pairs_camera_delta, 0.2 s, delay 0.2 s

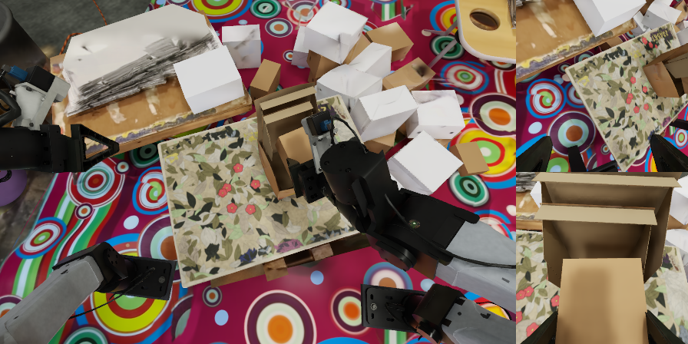R 97 -31 501, -30 -47 83, 91 -39 11, 72. L -282 -43 445, 46 -11 88, 89 5 -45, 91. Camera 613, -2 -34 -94

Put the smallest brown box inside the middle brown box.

R: position x=-3 y=-10 z=-7 rotation rx=+1.3 ry=-0.3 rz=+1.4 grip=-2 | L: position x=+0 y=+0 z=+0 rotation rx=+0.1 ry=+0.1 rz=+0.0 grip=+1
